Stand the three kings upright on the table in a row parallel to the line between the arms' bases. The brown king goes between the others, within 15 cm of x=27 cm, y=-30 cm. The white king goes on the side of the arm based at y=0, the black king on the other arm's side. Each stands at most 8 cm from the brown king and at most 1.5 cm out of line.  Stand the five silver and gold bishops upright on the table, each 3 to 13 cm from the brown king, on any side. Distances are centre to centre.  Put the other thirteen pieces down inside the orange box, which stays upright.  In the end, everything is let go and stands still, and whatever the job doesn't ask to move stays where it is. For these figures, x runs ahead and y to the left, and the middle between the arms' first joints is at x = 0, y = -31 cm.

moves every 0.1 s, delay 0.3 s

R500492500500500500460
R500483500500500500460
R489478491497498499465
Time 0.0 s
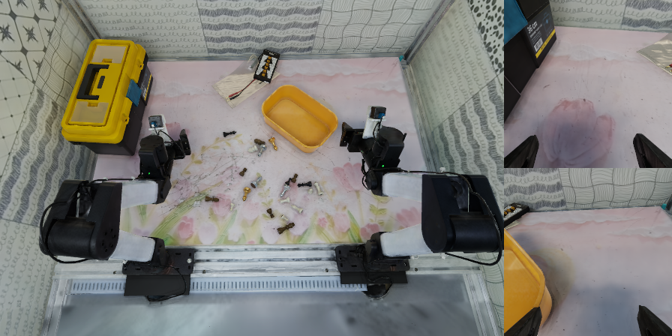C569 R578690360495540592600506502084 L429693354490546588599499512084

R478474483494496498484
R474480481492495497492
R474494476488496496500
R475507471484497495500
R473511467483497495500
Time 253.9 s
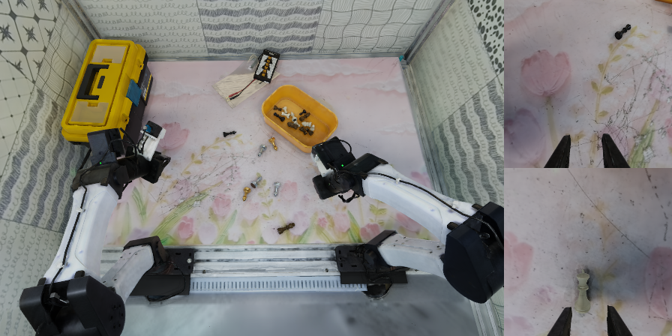C569 R549702312492598519594501535030 L431680326529579554589499454027

hold
hold
R498506499
R496511498
R495514498
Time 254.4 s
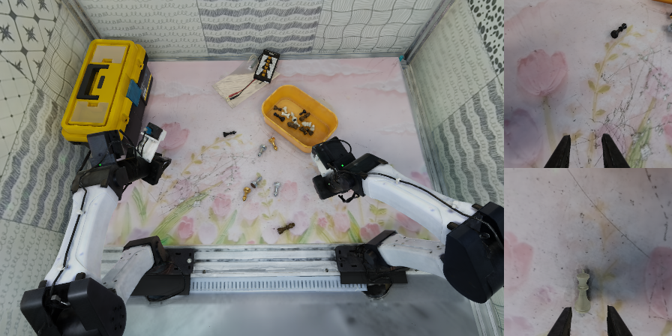C569 R549702312492598519594501535030 L432680325530579554588499453027

R495511500
R496506503
R497504504
R498506503
R499508502
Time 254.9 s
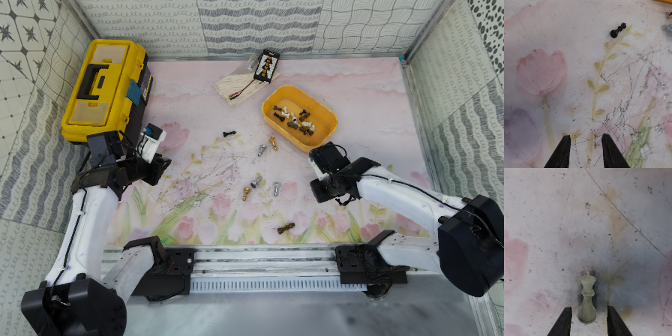C569 R548707310493598518593500536030 L432680325530579554588498453027

R499506501
R499504502
R498503503
R499502502
R499501502
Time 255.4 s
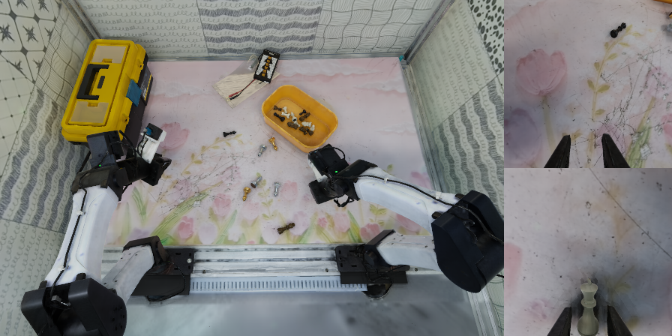C569 R547709311492598519593501535030 L432680325530579554588498453027

hold
hold
R500500501500501500470
R500500501500501500470
R500499501500501500485
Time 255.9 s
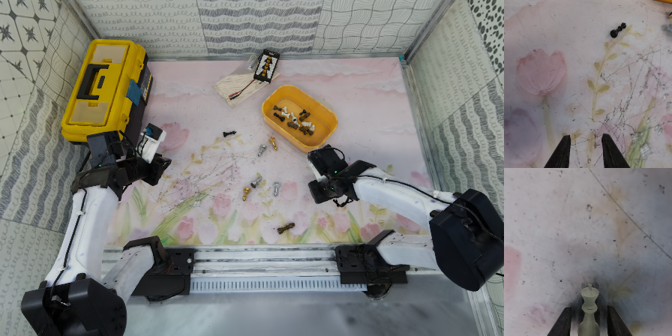C569 R547710311492598519593501535030 L432680325530579554588498453027

R500499501500500500485
R500499501500500500485
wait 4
R500492501
R500486501
R488480497500494500490
R477476495501489500490
R478479495502490501490
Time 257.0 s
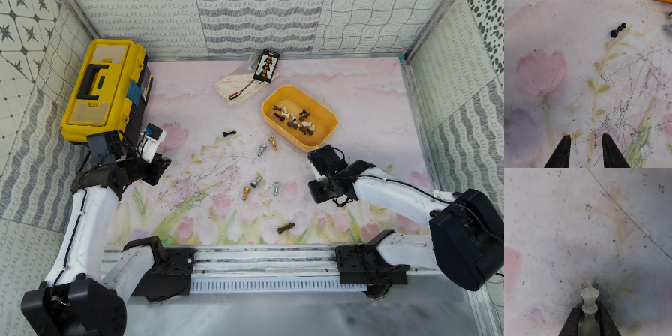C569 R547710311493598518594500535017 L432680325530579554588498453027

R480486494502490501490
R484492493501491500490
R481493494501490501490
R484493498501493501490
R486495500501494501490
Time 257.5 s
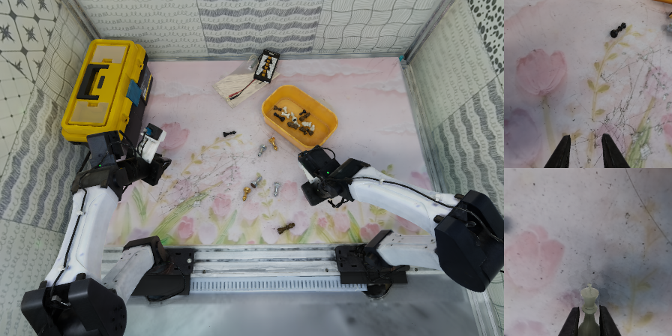C569 R540705308491598517588500547017 L432680325530579554588498453027

R487497499501494501490
R487498499501494501490
R487497501501494501490
R488496503501495501490
R489498504502496502490
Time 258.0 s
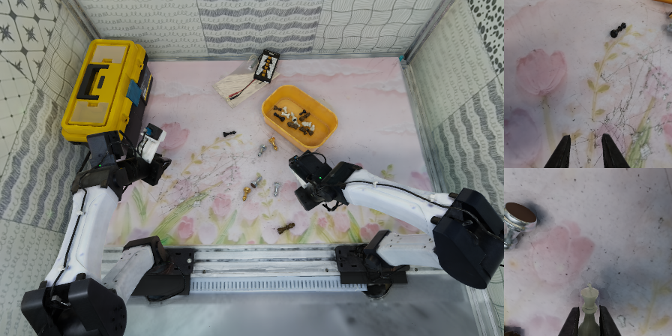C569 R536705305490598516584500554017 L432680325530579554588498453027

R491500504502497502490
R493501503502497502490
R495500503
R496500502
R498500501
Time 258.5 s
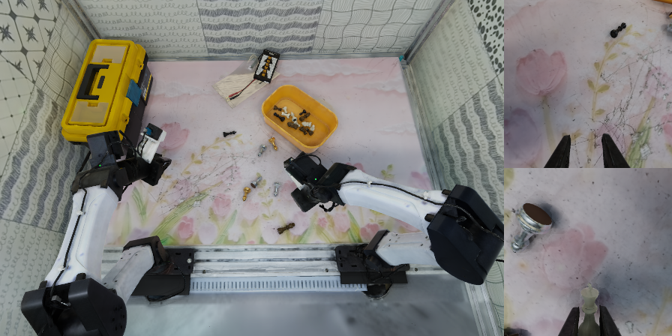C569 R533706306489598516583500556017 L432680325530579554588498453027

hold
hold
R499503499
R499506500
R499508499
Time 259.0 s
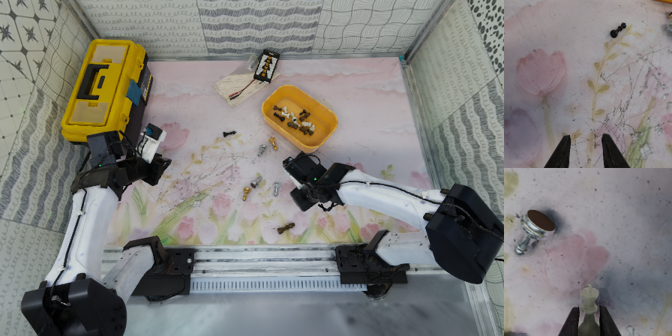C569 R533706306488598517582500557017 L432680325530579554588498453027

R499509499
R499508499
R499506500
R499504500
R499502500
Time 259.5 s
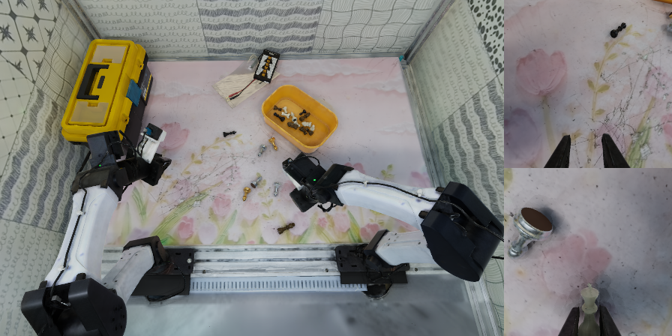C569 R533708306488598517582500557017 L432680325530579554588498453027

R499502499
R500502499
R500502498
R500502498
R500502498
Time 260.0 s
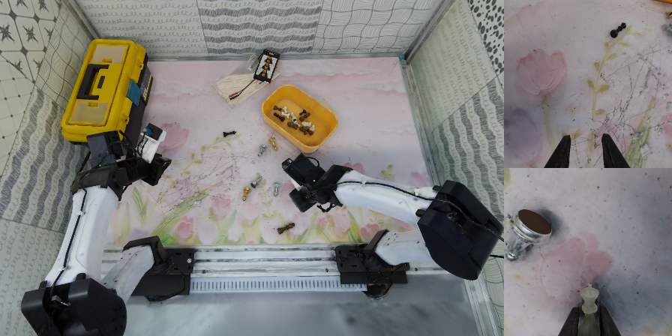C569 R532709306488598517582500557017 L432680325530579554588498453027

R500502498
R500502498
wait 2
R500500500499500500517
R500500500499500500517
R500499500500500500514
hold
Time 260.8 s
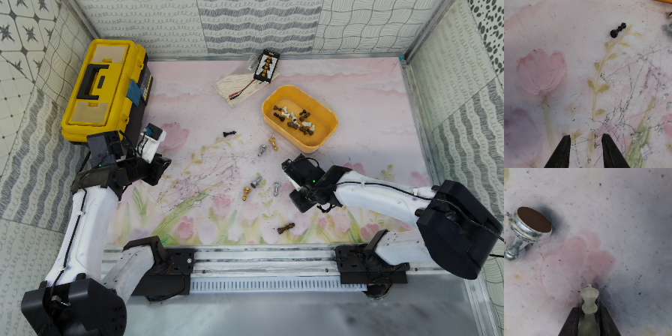C569 R532709306488598517582500558018 L432680325530579554588498453027

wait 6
R500491500
R500483500
R494474502498506501500
R487467506496511501500
R482473508493518501500
